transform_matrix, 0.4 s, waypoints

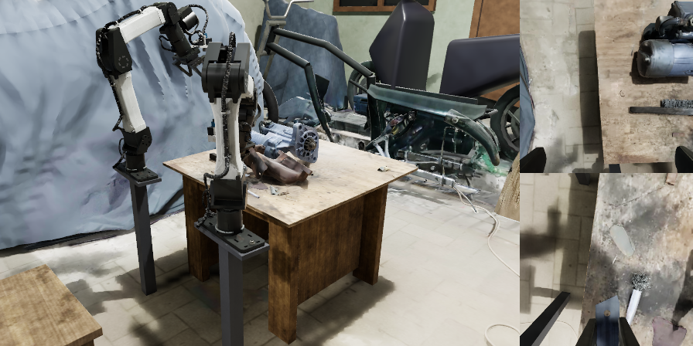R 164 -46 74, -6 33 -94, 98 20 0, 17. L 280 326 304, 48 -1 -88, 2 -100 2, 94. Camera -527 -1066 509, 58 74 -35, 78 -62 0
right matrix: -0.188 0.980 -0.064 0.164 0.922 0.199 0.332 -0.046 0.338 0.003 -0.941 0.074; gripper: 0.017
left matrix: 0.878 0.023 0.477 0.280 0.032 -0.999 -0.010 0.326 0.477 0.024 -0.879 0.304; gripper: 0.094

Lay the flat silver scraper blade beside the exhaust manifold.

right matrix: 0.059 0.998 0.014 0.280 0.940 -0.061 0.337 -0.102 0.337 -0.007 -0.941 0.151; gripper: 0.000
left matrix: 0.878 0.023 0.477 0.280 0.031 -0.999 -0.010 0.326 0.477 0.024 -0.879 0.304
